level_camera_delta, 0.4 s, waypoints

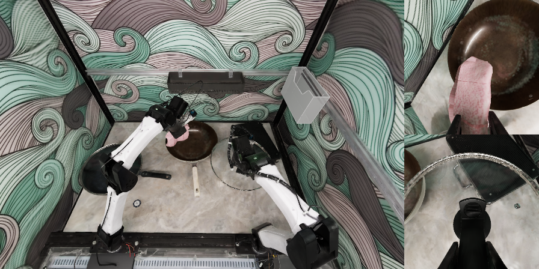R 182 673 433, 16 78 60, 95 5 -31, 31. L -124 631 581, 4 85 53, 60 41 -69, 28. Camera 880, -1 76 65, 100 1 0

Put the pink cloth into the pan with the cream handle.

R489507436496524495469 L472509552507489495472
